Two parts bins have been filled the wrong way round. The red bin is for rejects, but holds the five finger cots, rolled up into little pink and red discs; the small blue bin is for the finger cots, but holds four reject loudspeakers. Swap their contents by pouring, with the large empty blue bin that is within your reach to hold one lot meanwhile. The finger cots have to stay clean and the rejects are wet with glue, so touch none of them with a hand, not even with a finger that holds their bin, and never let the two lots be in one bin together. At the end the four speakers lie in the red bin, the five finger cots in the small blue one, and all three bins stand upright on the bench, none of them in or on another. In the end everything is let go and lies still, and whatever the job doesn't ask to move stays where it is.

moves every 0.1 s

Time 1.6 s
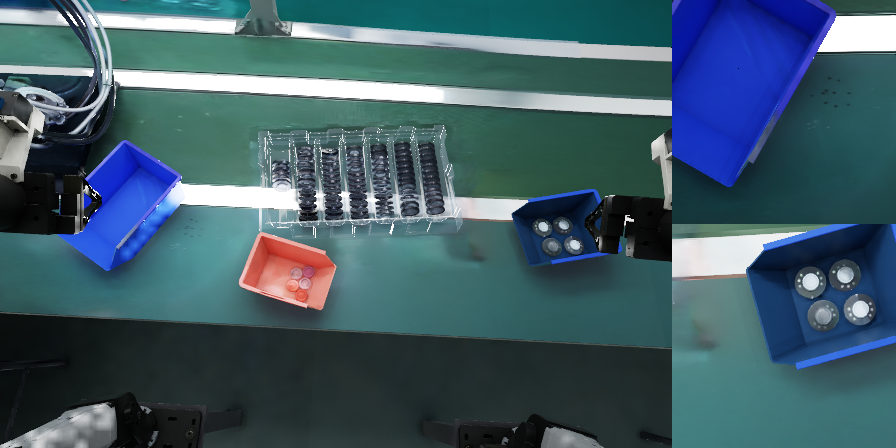C568 R594632300504590544599501490093 L418626307503588547600498499093

L502501501500497497460
L505501503500495495460
L517510506498486485466
L529519509495479475485
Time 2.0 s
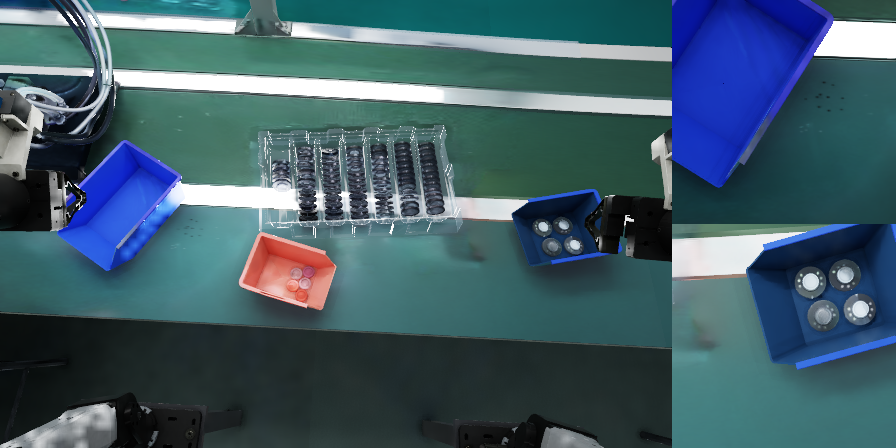C568 R594632300504590544599501490093 L419628308504588547600492505043

L545531509489472466492
L554536508485467462500
L560540504480464461500
L561540499476462462500
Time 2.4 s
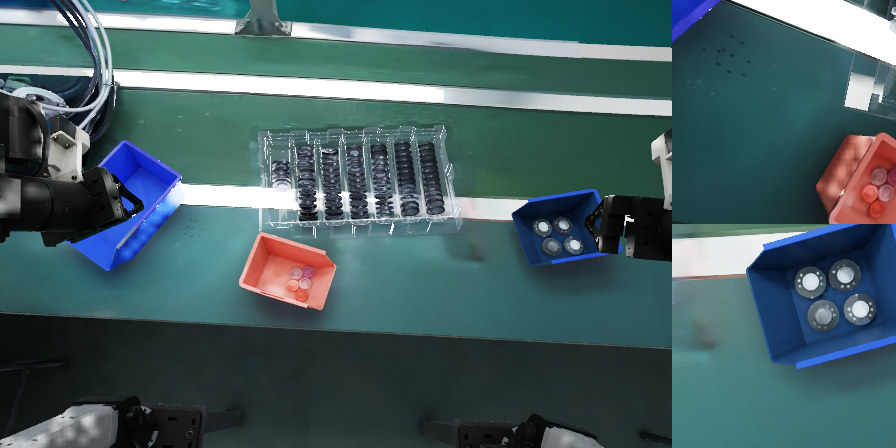C568 R594632300504590544599501490093 L435640309521592534587466535040

L560539493472460465500
L560539489469459467500
L559540483466459471500
L558540479463459474500
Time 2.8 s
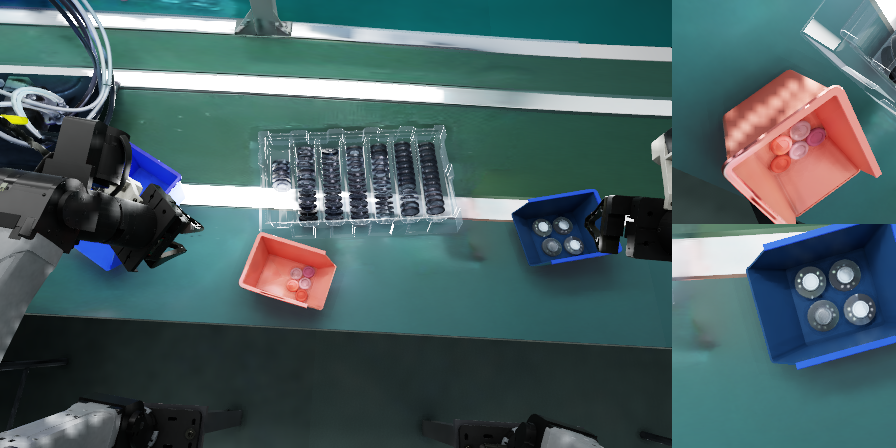C568 R594632300504590544599501490093 L452654304537591516558464573040

L553540474464464480500
L548541471465468484500
L534532475473478490500
L522523480480485494500
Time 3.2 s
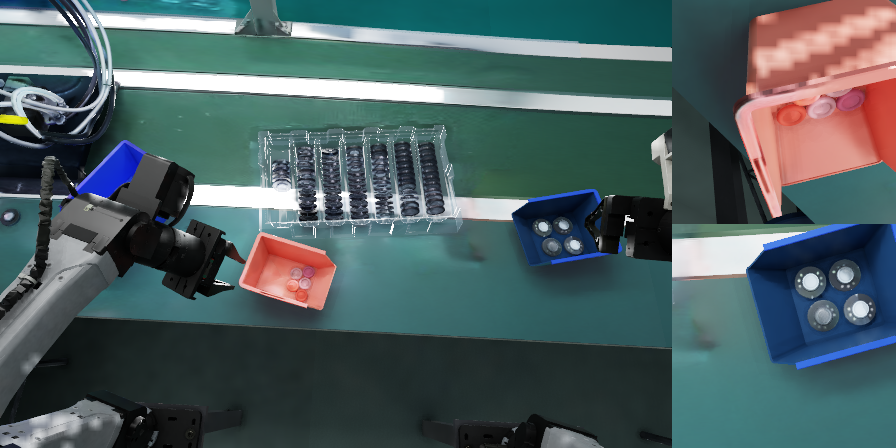C568 R594632300504590544599501490093 L465668295545589499534484593040

L512510490488490496500
L506504493492494497500
L503502493493496498500
L502502492494498499500
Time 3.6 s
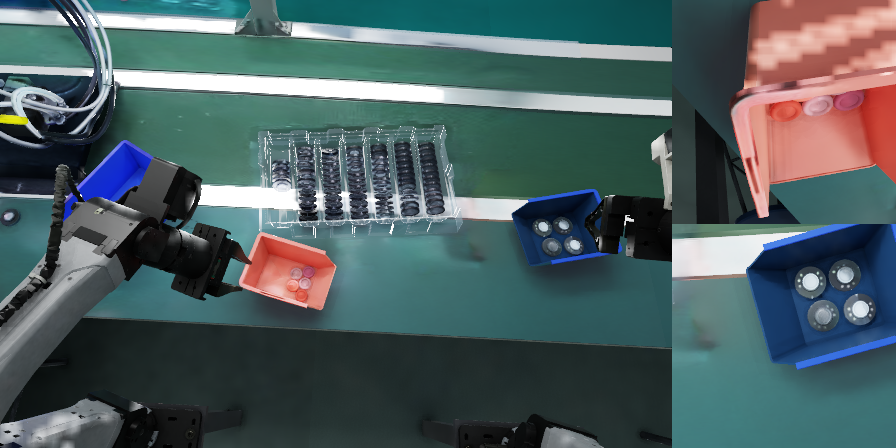C568 R594632300504590544599501490093 L466669295547588499528486595039

L502503492494499499500
L502503491494499499500
L501503492494499500500
L500502493496499500500
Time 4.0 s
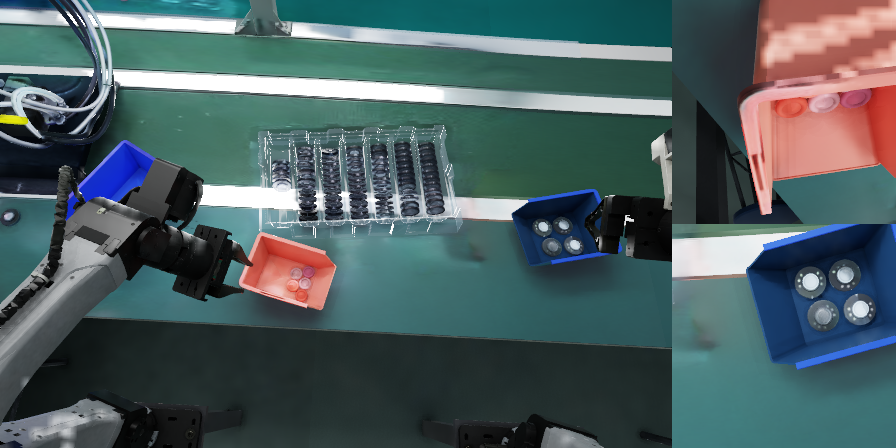C568 R594632300504590544599501490093 L467669295548588497527489596039

L500501495497500500500
L499501496
L499500498
hold
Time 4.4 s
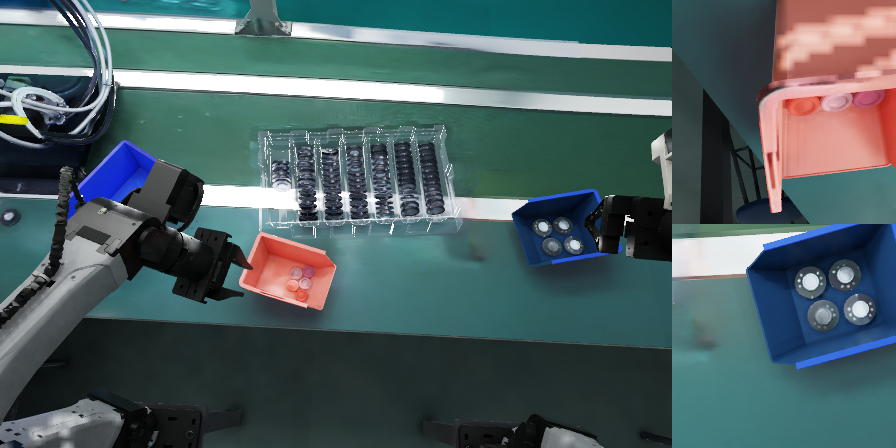C568 R594632300504590544599501490093 L467669293548587495527491596039

hold
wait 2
L502501504502499500500
L505502507503498499500
L514514509504498499500
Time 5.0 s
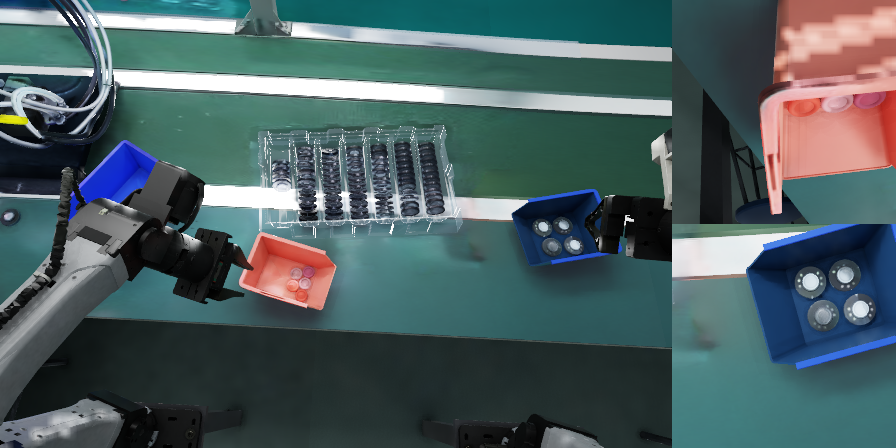C568 R594632300504590544599501490093 L467670293548587495527491596039

L522525510505497498500
L527535506504498499500
L526539506504498500500
L522532508504498500500
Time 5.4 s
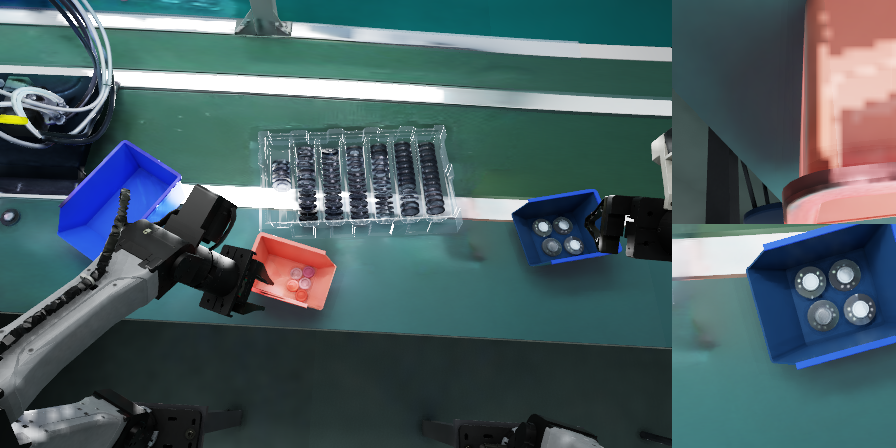C568 R594632300504590544599501490093 L474682290548587491529493595039

L518526509504497500500
L512516510504497500500
L508510509504497500500
L504504509504498500500
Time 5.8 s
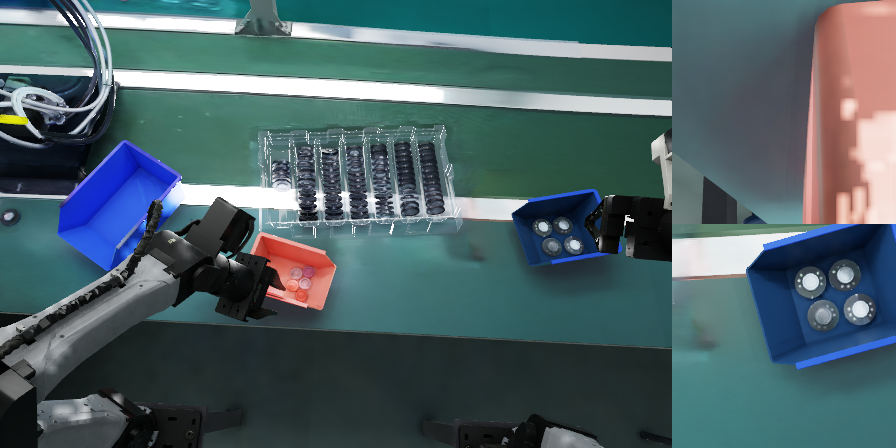C568 R594632300504590544599501490093 L478688290548587492528493596039

L502502508504498501500
L501501507503498501500
L500501506503498501500
L500501506
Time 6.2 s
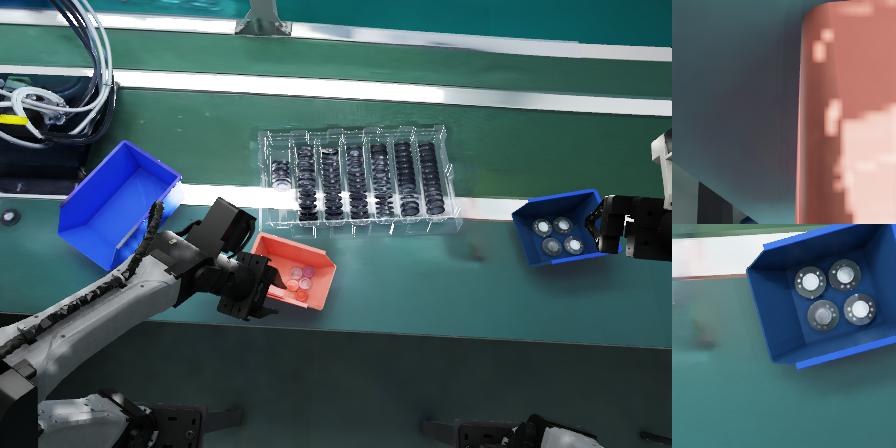C568 R594632300504590544599501490093 L478688290548587493528492596039

L500501505
L500501504
L500501503
hold
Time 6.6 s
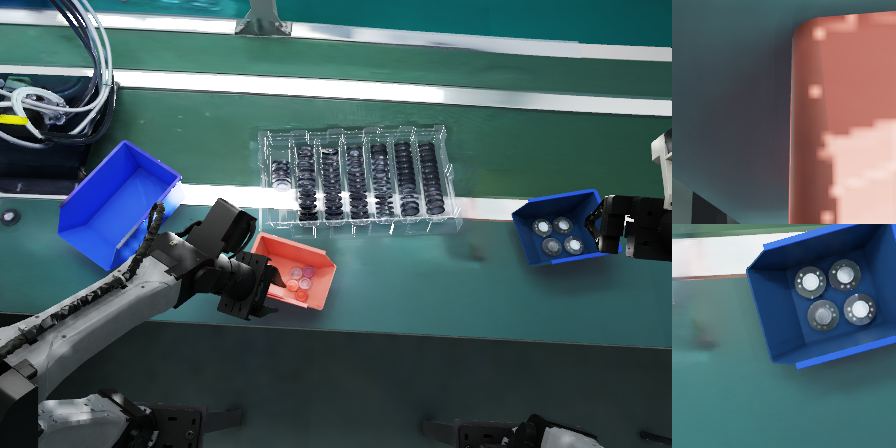C568 R594632300504590544599501490093 L478688291548588495527491596039

hold
hold
hold
hold
L500499499499501500460
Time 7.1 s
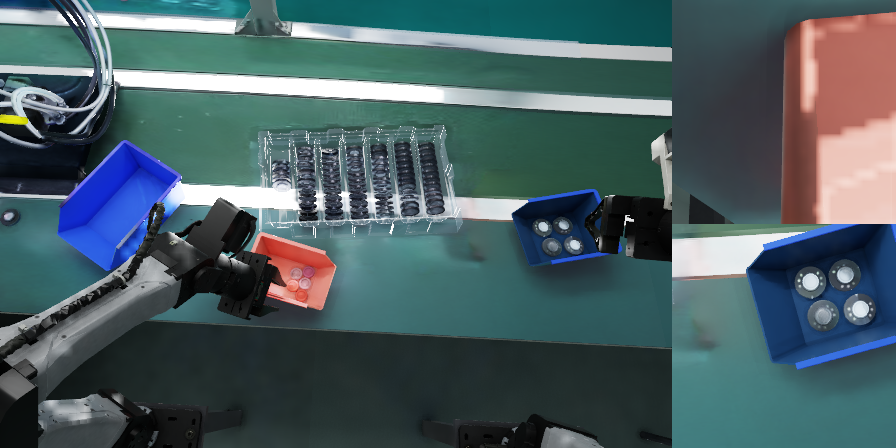C568 R594632300504590544599501490093 L478688291548588495527491596027

L500499499499500500460
L500499500500500500485
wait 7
L500499498499500500498
L499498497
L498492494497500501498
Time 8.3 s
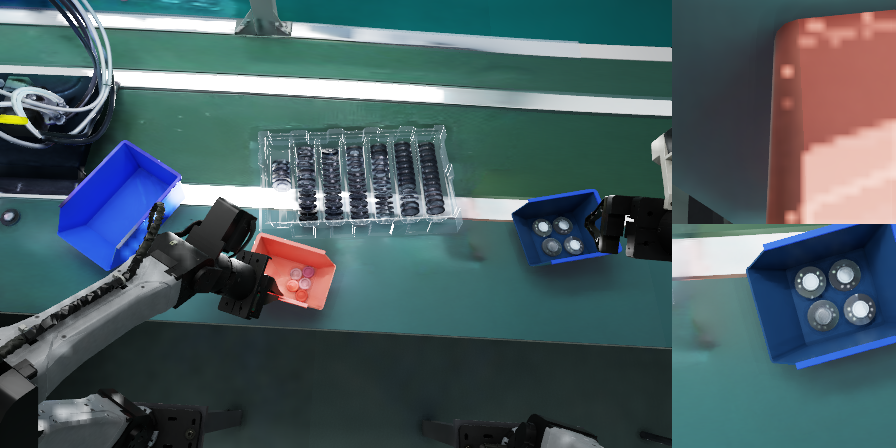C568 R594632300504590544599501490093 L478688292548588496527490596003

L498486491496500502498
L499473489496500502498
L500461489
L502449495
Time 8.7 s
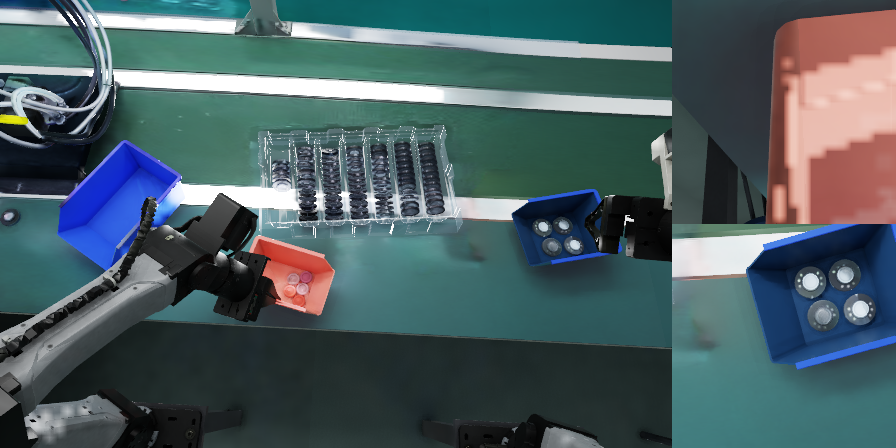C568 R594632300504590544599501490093 L478681289545589491527495596003

L503445500503500498498
L503456502503500498498
L502469502503500498498
L500484500
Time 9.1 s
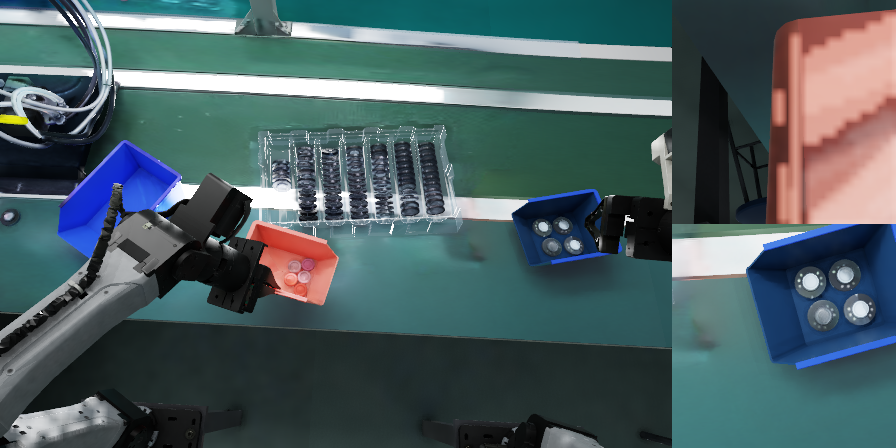C568 R594632300504590544599501490093 L479669290547588494527493596003

L500490500
L501491501
L502490503503500498498
L503490504504500498498
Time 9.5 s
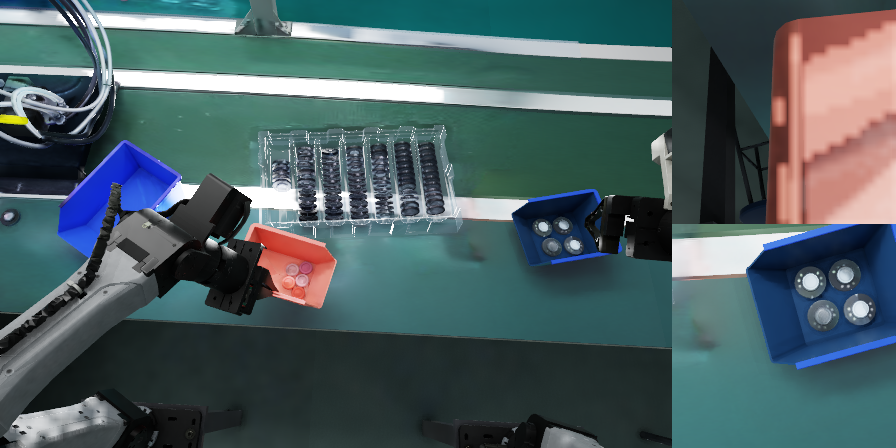C568 R594632300504590544599501490093 L478669289546588492527494596003

L503490504504500498498
L503491504504500498498
L502494503503500498498
L502497503
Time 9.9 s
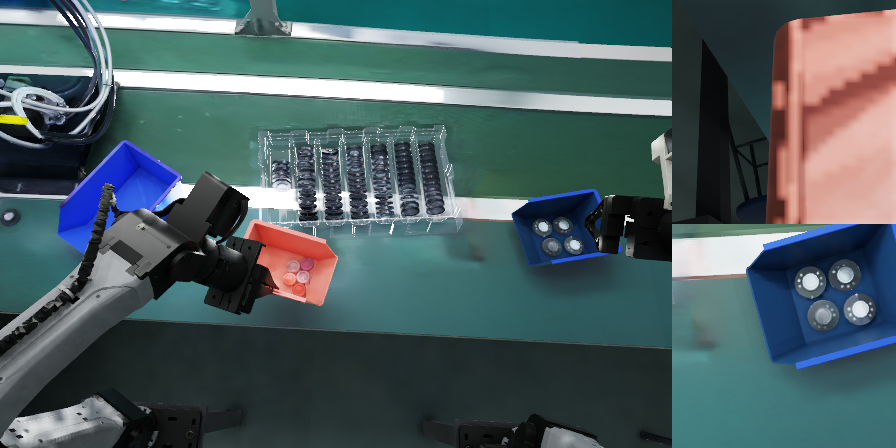C568 R594632300504590544599501490093 L479667289547588494527491596003

L501499502
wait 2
L498500500500501500498
L495501499500503500498
L478500504499504500498
L463498508499505500498
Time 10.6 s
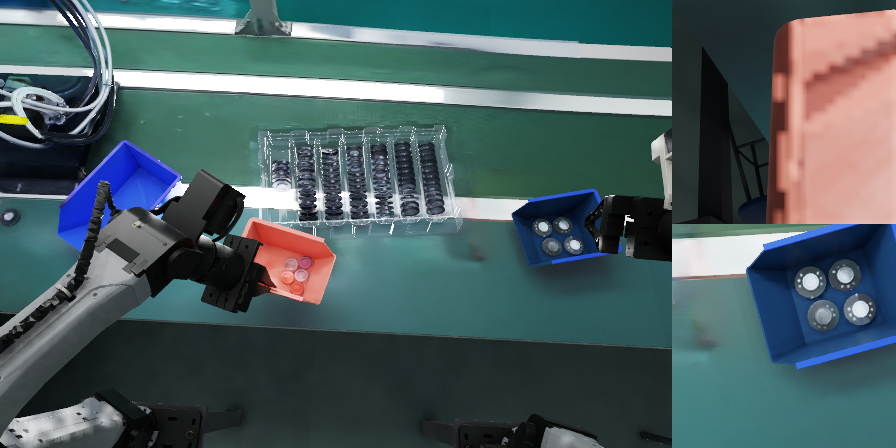C568 R594632300504590544599501490093 L476667291547588495528490596003

L443496516499503500498
L434495517498503500498
L429496518497502500498
L429497517496502499498
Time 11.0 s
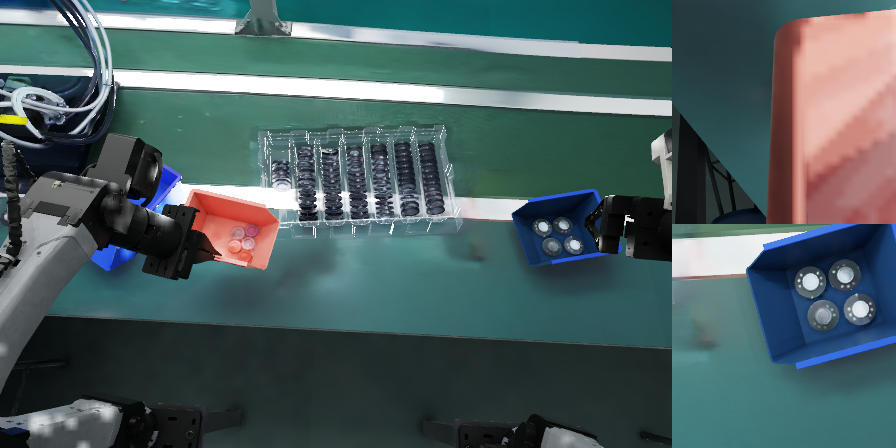C568 R594632300504590544599501490093 L453663303546589501520488597003

L429497515495502500498
L428496516495501501498
L427496517496500506498
L424498517496499511498
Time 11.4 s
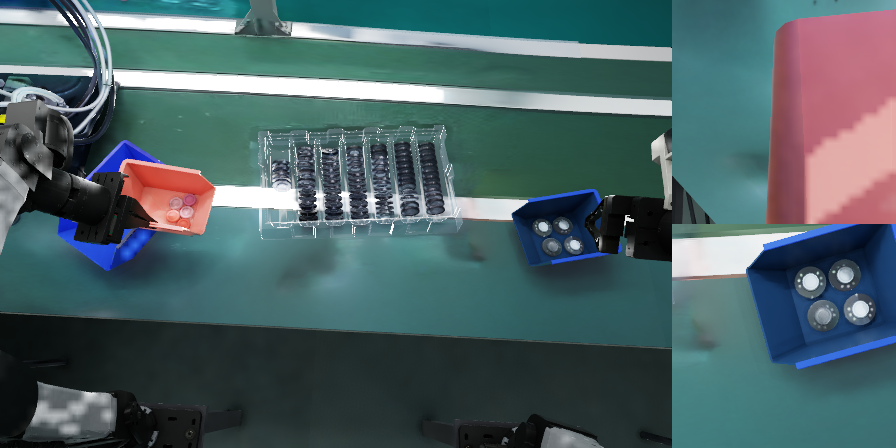C568 R594632300504590544599501490093 L429660315542590506513487598003

L422499516496499519498
L419500518495498524498
L420501518495497529498
L420503519495496532498
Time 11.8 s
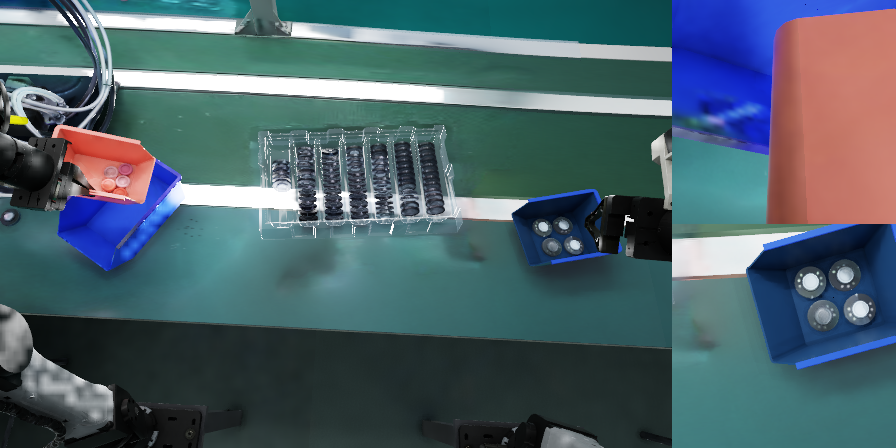C568 R594632300504590544599501490093 L405656326519597513510485598003

L431505515495497528498
L439507514495497525498
L456509509495498517498
L470510505495499511498
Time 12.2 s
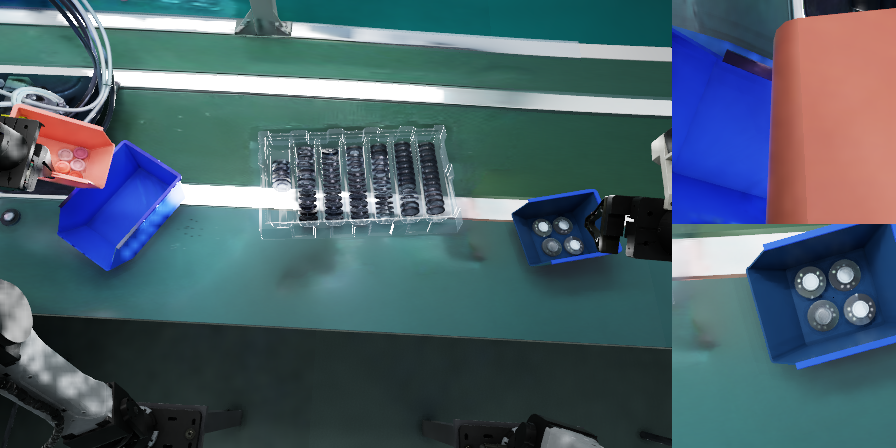C568 R594632300504590544599501490093 L391655333497599514509487599003

L482510500495500506498
L488510498495501504498
L490510497496501502498
L491510497496501502498
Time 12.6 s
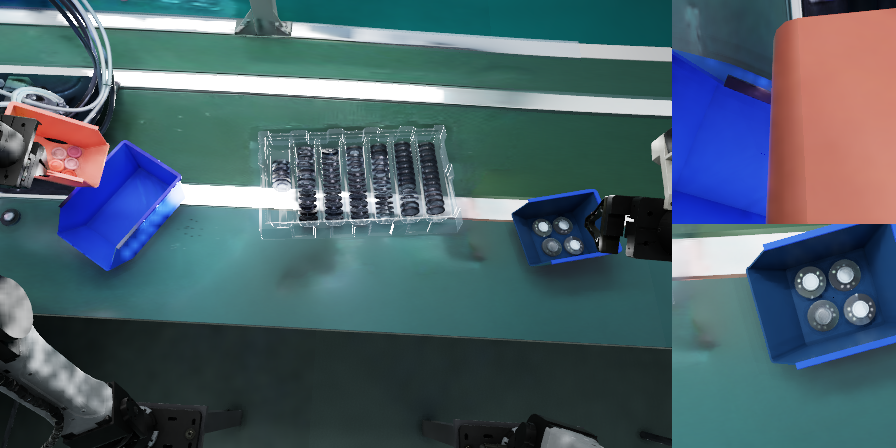C568 R594632300504590544599501490093 L389655333494599513509487599003

L492510497496501501498
L492510497496501501498
L493509497496500501498
L496506498
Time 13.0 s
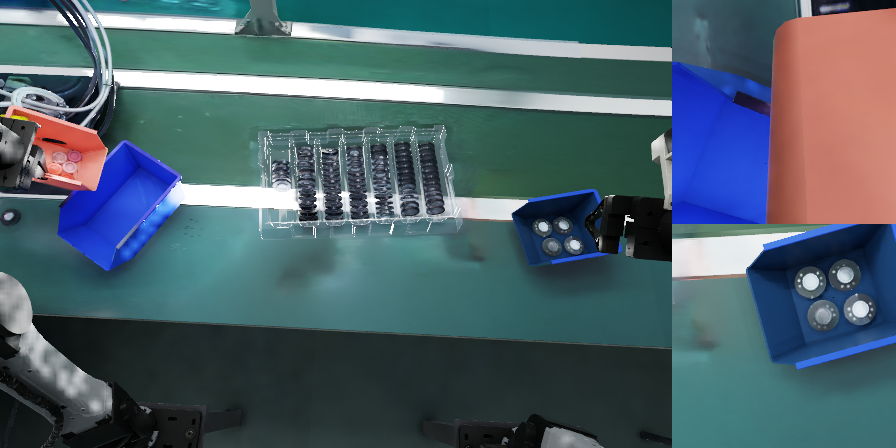C568 R594632300504590544599501490093 L387657333493599511509490599003

L498503499
hold
hold
hold
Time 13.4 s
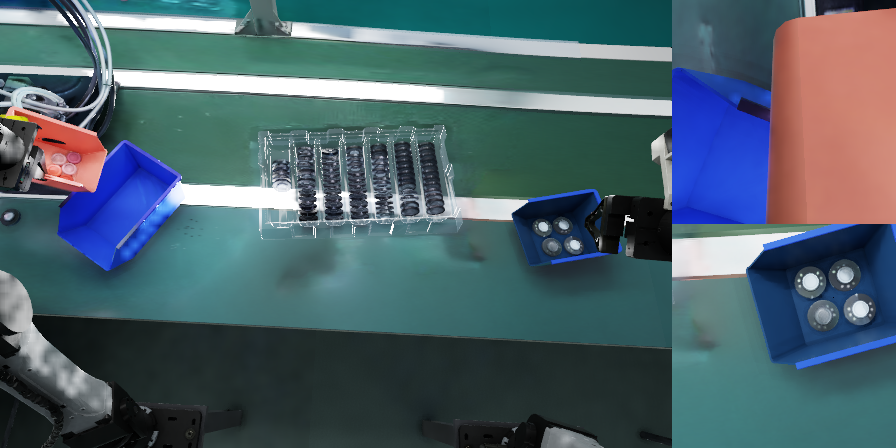C568 R594632300504590544599501490093 L387657333492599510510491599003

R500500500500500500460 L498500501500499502498
R500500500500500500460 L496499502501499505498
R500500500500500500465 L496499503501497514498
R500500500500500500485 L498498504502496521498
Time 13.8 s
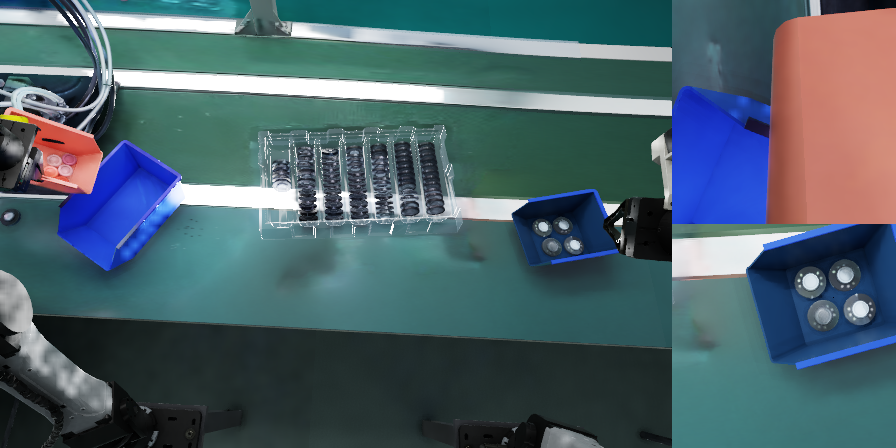C568 R594632300504590544599501490043 L385659333485599508509493599003

R500500500500500500492 L506496501503497528498
L512488501505497532498
L512482500507497535498
L509481501508495535498
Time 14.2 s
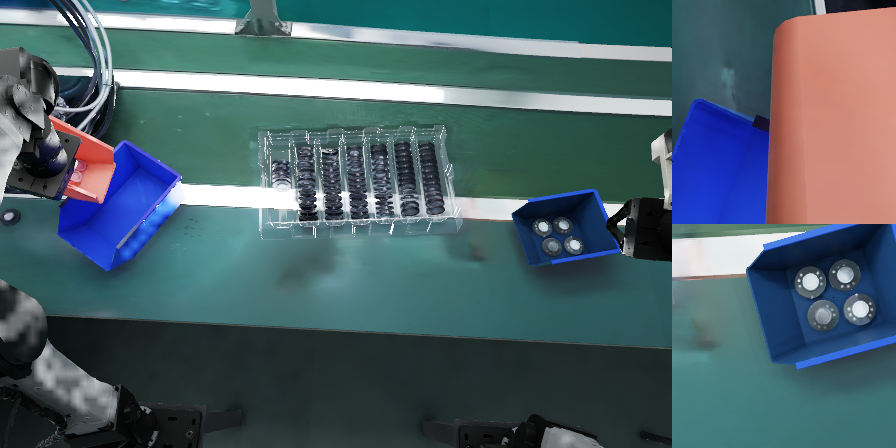C568 R594632300504590544599501490039 L393661332459591508515498599003

L507484500508495535498
L507484499508494534498
L508484498508495534498
L508482497509495534498
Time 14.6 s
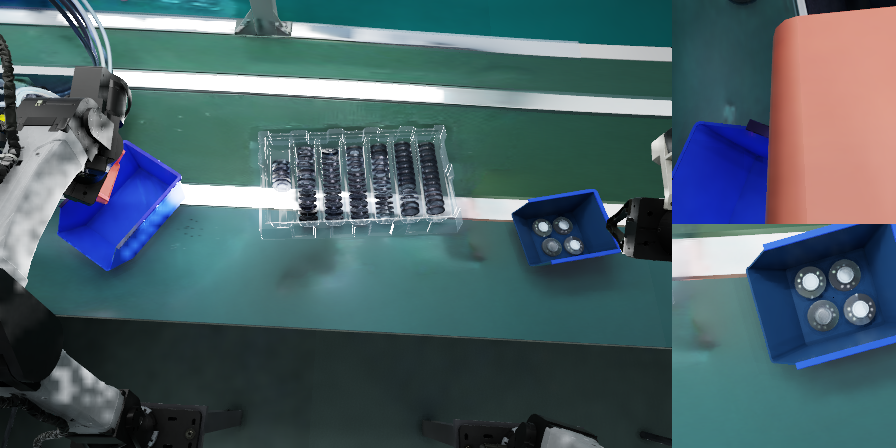C568 R594632300504590544599501490039 L399661332434574511516500599003

L508484495509495534498
L509486494509495534498
L509490494507496534498
L510495493505496534498
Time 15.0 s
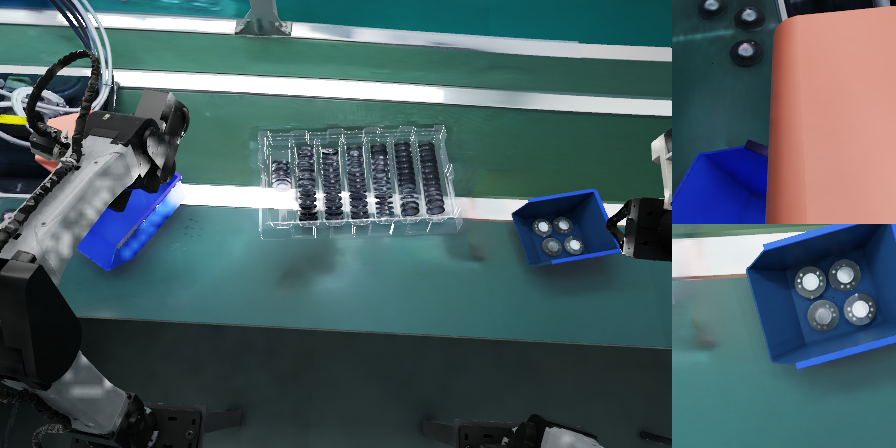C568 R594632300504590544599501490039 L405661332415551515516497599003

L511499493502498531498
L511499493501500529498
L509496495501501522498
L506494498501502517498
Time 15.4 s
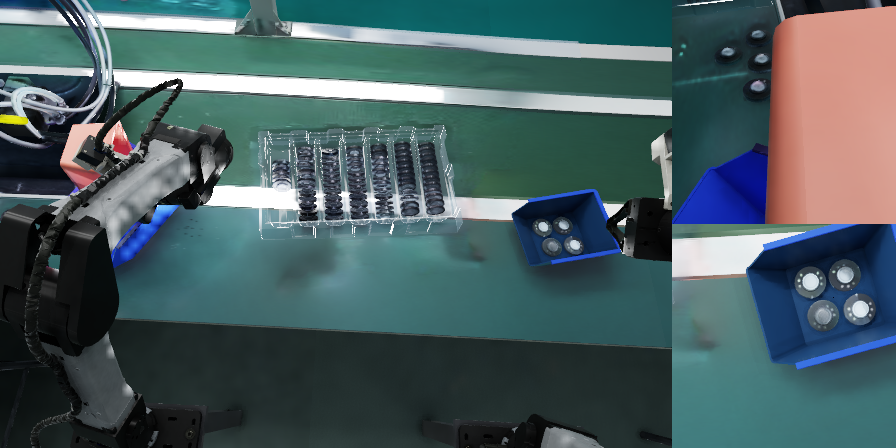C568 R594632300504590544599501490039 L410666331406531514515502599003

L502489499502502511498
L501487499502502508498
L501488498501502506498
L501490498500502505498
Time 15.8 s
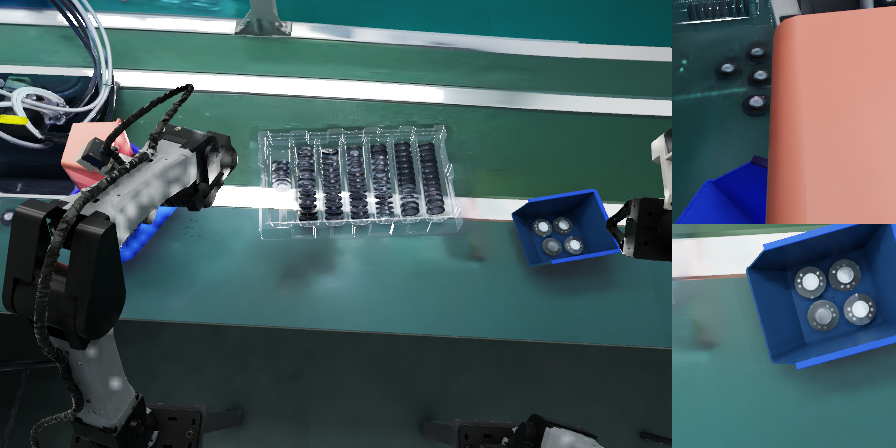C568 R594632300504590544599501490039 L410665331405526515515500599003

L501491499499502504498
L502491499499502504498
L502495500498502501498
L502499501497501498498
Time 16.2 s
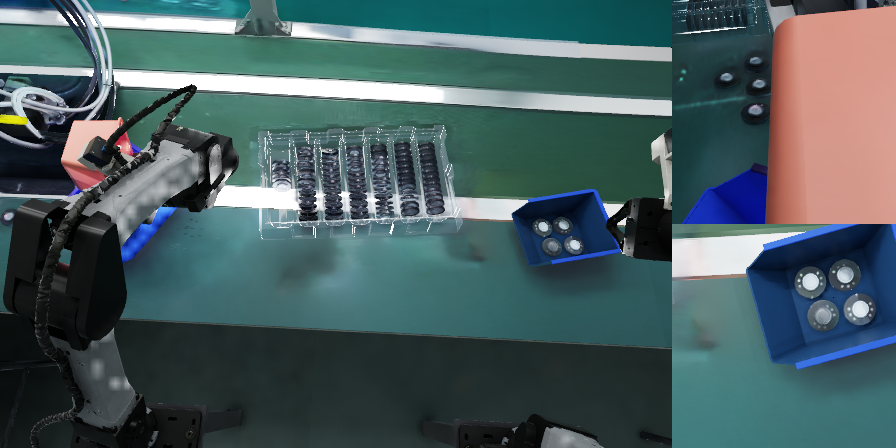C568 R594632300504590544599501490039 L410664331404524516516501599003

L498504501495501487498
L494507502494501476498
L488503500495502461498
L481499497496502450498
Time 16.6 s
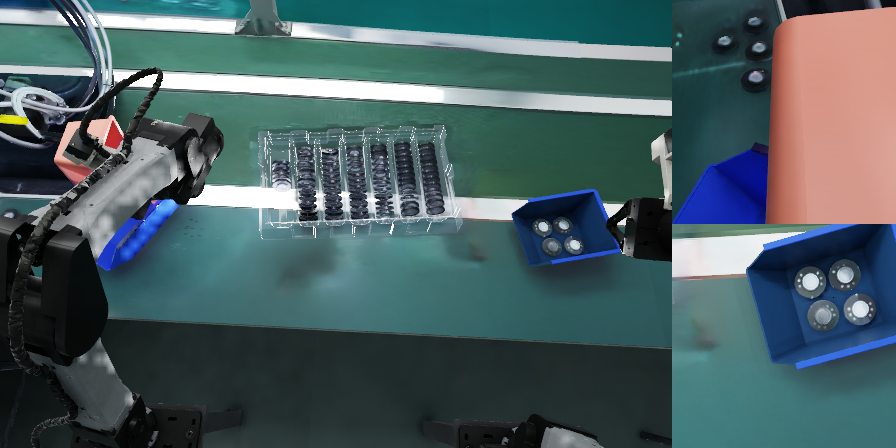C568 R594632300504590544599501490039 L407663331411544513515503599003

L482499497497503444498
L490502500498505441498
L516503502501506442498
L538501499503507443498
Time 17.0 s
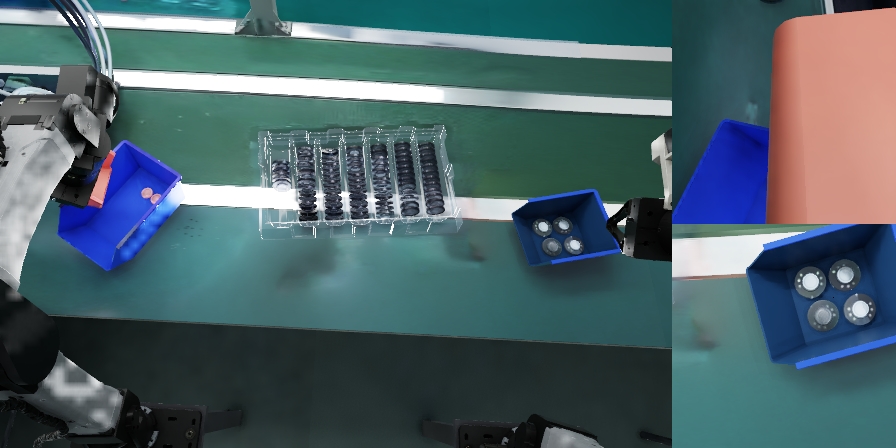C568 R594632300504590544599501490039 L397660329439579506509499600003

L568498491503509448498
L588494486504510451498
L599492482504510456498
L606492481504509459498
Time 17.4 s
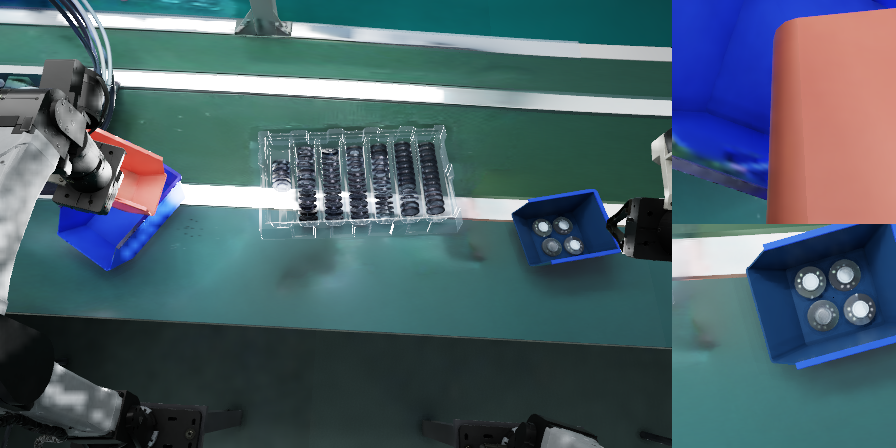C568 R594632300504590544599501490039 L418659324482598508517495598003

L606496479501508462498
L605498479499507464498
L603498480499506466498
L603497480499506467498
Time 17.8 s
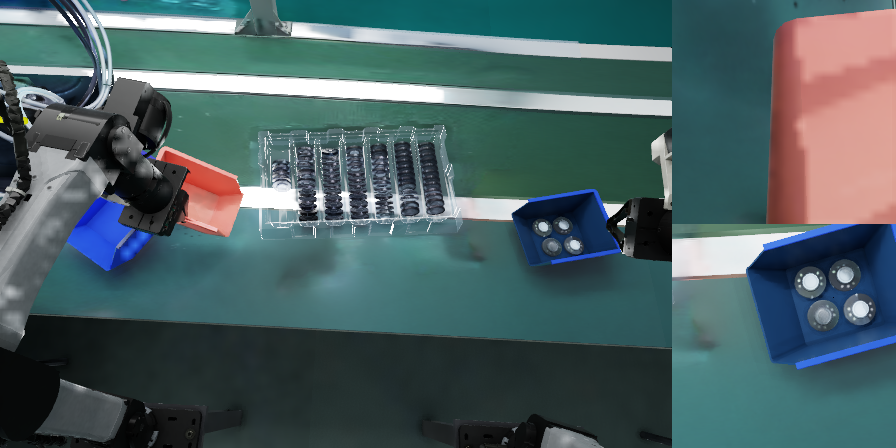C568 R594632300504590544599501490039 L447660315510599502525495597003

L603496481499506469498
L602494484499506469498
L602495484498507471498
L602497484497507473498
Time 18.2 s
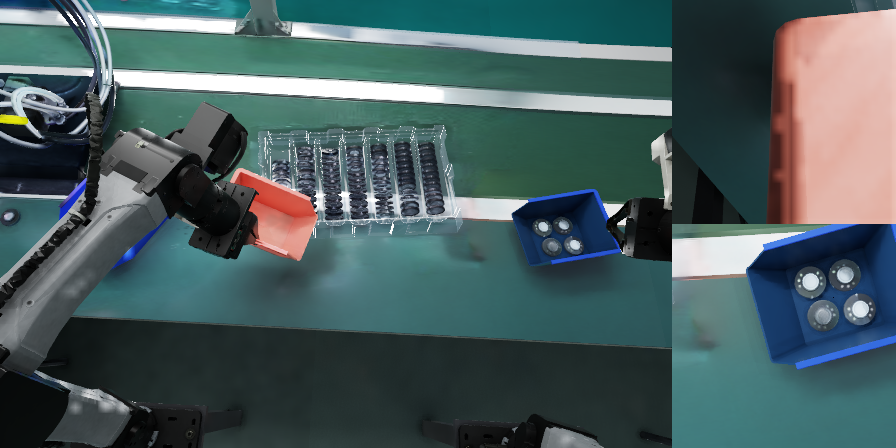C568 R594632300504590544599501490039 L472660307527596498533493594003

R501501501499503502500 L601502484496507477498
R501502501499505503500 L600505484495508480498
R508509506496515509500 L600505486496508483498
R513515510493525514500 L602502488498508485498
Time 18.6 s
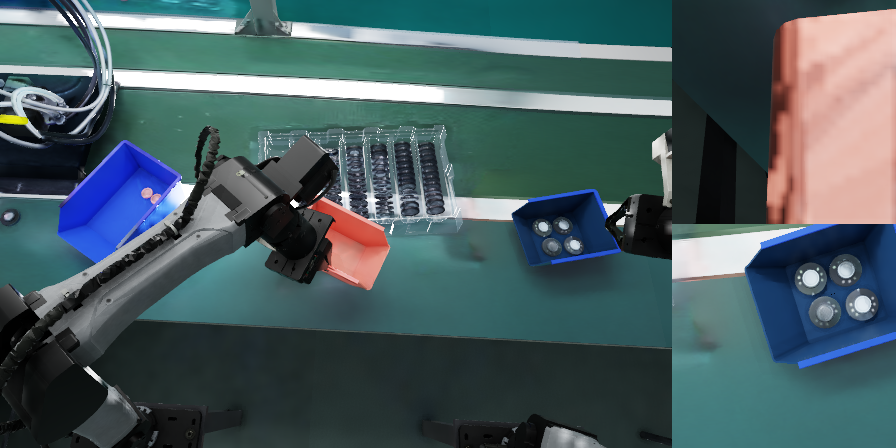C568 R594634301503590542599503486039 L499665298536593488542495591003

R523526515489536520500 L599506490500508486498
R529530518487543523500 L596512490501507486498
R532533517486547524500 L575523494500505488498
R532534515486549523500 L558529498500503489498
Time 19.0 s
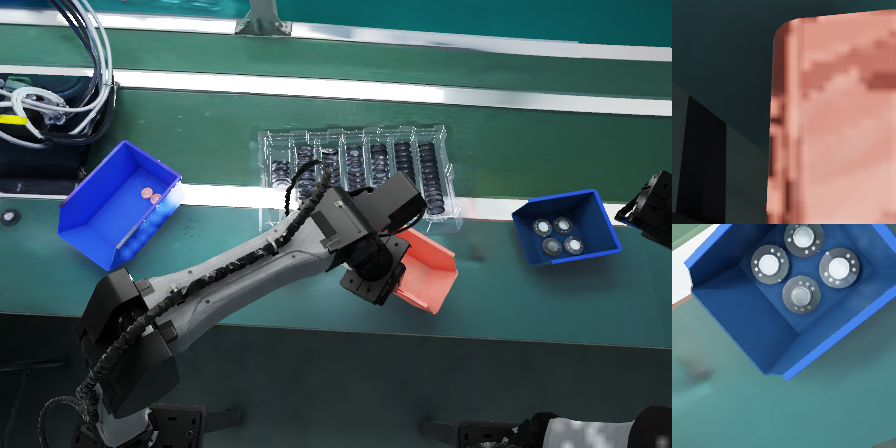C568 R606647307498597525580516442039 L528674291539591484551493586003

R532537511486549522500 L536529503500502490498
R532539509486550522500 L523527506500501491498
R529542506487546519500 L515522506499501491498
R526544505488542517500 L510520504498501493498
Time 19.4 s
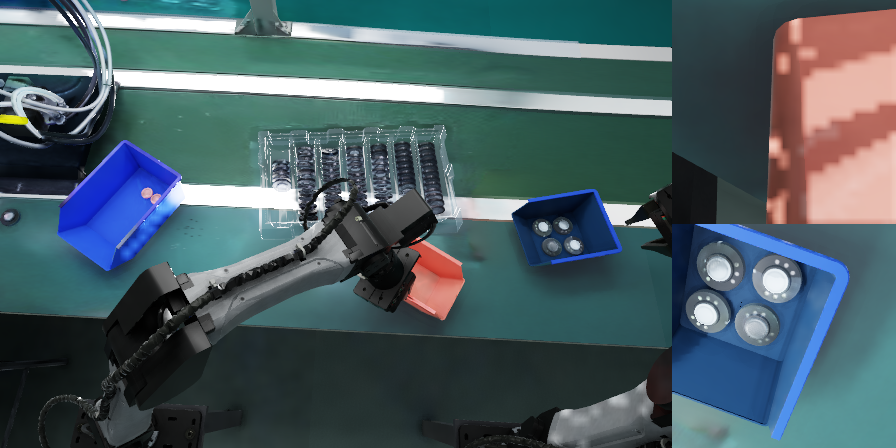C568 R618663309488599512540516410039 L532684291539591484551493586003

R516534502491530512500 L509514504498501493498
R507526499493520509500 L508509503498501493498
R500514497496511506500 L508504503498501493498
R497506497498506504500 L508502503498501493498
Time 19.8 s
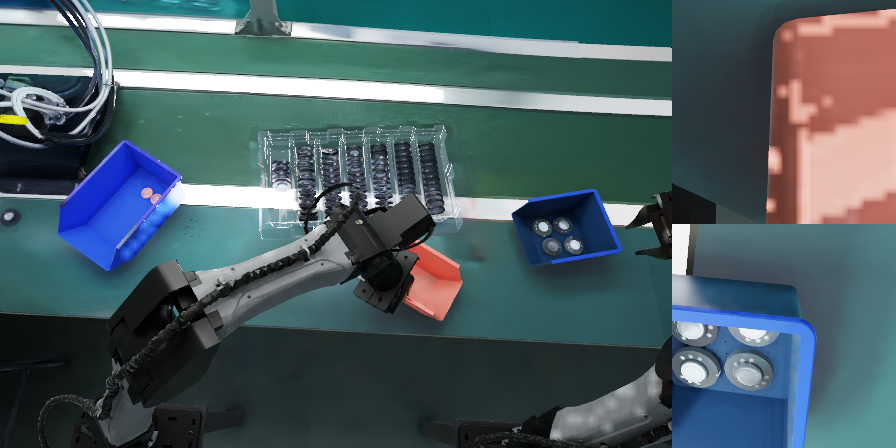C568 R622671309484598510520513403039 L532687291539591484551493586003

R497502498499504504500 L508501502498501493498
R497502497499503503500 L508501502498501493498
R497501497498502503500 L508501502498501493498
R498501496498502503500 L507501502498501493498
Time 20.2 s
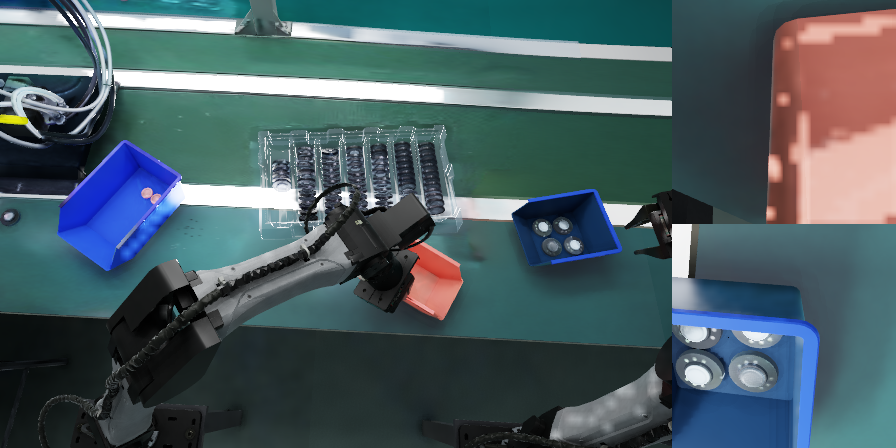C568 R622671310484598510519513403039 L532687292540590485551492586003

R498501496498501503500 L507500501498501494498
R498501496498501502500 L506499499498502495498
R498501497 L505498498498502497498
R498500499 L503499498
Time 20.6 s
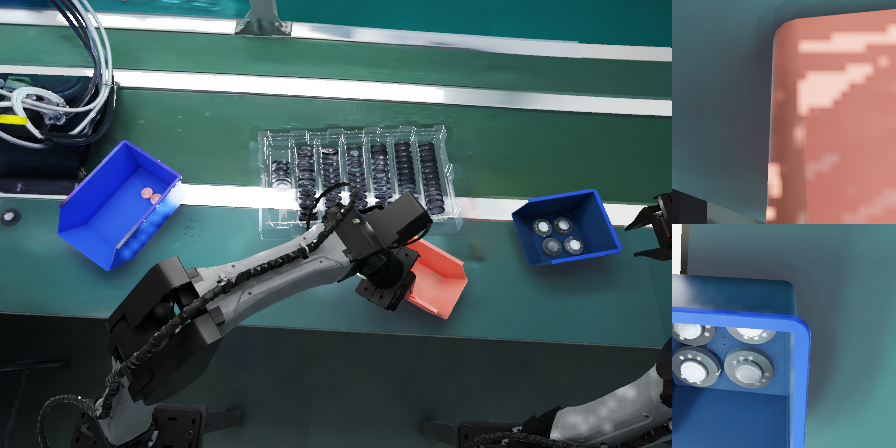C568 R622671309482598509517512402039 L533687292544588482551492586003

hold
hold
L500498501
L500498501
hold
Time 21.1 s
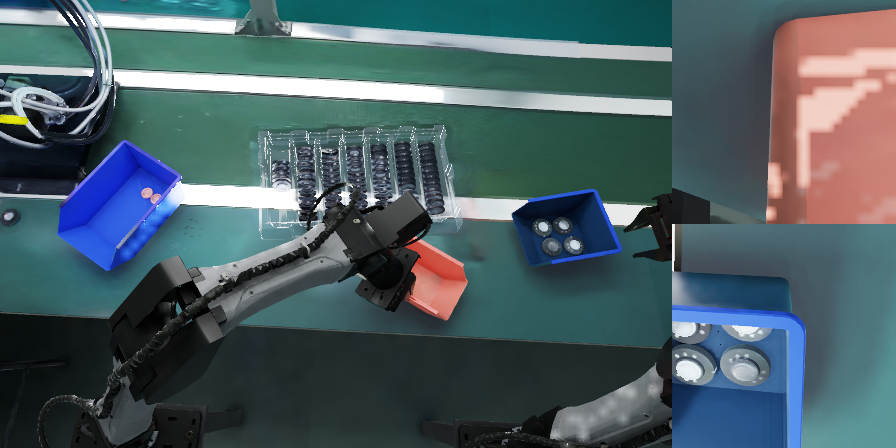C568 R621671308481598509517512402039 L533687292544588481551492585003

hold
L500498501
hold
hold
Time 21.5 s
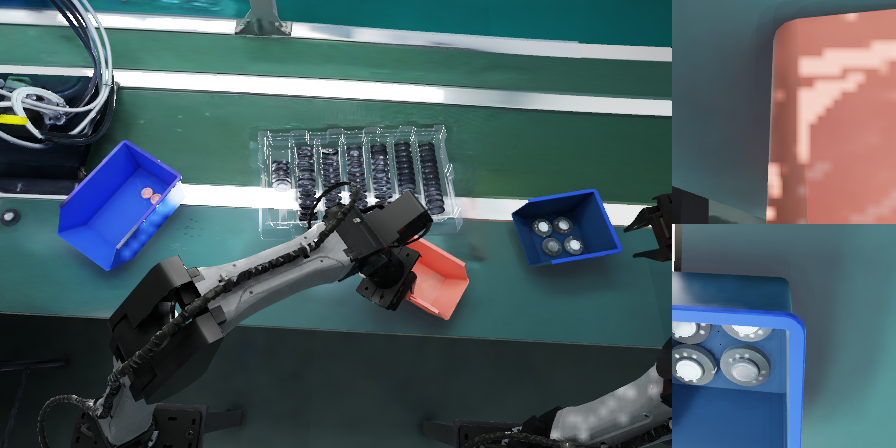C568 R621671308481598509517512402039 L534687292544588482552492585003

hold
hold
R503501503502500499500 L500504500501500500537
R504504506503500498500 L500508500501500500537
R502518509504500498500 L500508500501500500523
